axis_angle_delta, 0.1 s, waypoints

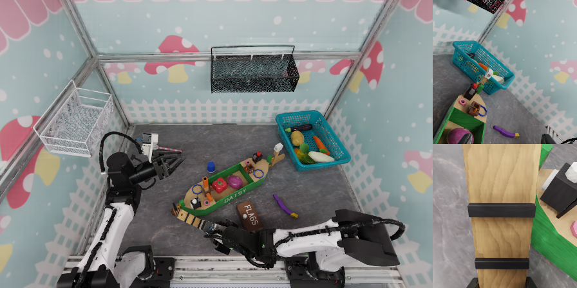R 111 68 98, 45 69 -57, 89 -40 23, 30. L 284 173 322, 48 -88 0, -71 -39 59, 48. Camera -118 47 886, 63 0 -78, 0 -100 0

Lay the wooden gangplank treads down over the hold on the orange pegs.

right position: 2.0 0.0 6.0; rotation: 1.00 0.07 0.04 10.8; gripper: 0.0
left position: -1.0 -1.4 2.6; rotation: -0.28 -0.53 -0.80 8.7; gripper: 4.7
